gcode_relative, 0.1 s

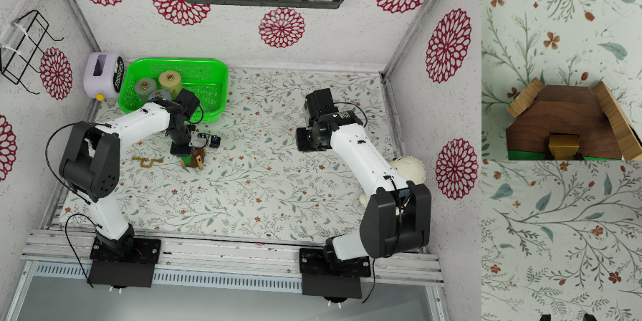R 319 -216 151, 38 7 -92, 16 -99 -1, 22. L 318 149 66, 8 -12 -99, -100 3 -8, 13. Camera -164 -44 912, 48 3 -88, 6 -100 0

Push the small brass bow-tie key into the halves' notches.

T2 G91 G1 X0.0 Y0.0 Z0.0 A0.4 B0.1 C-0.1 S0.0
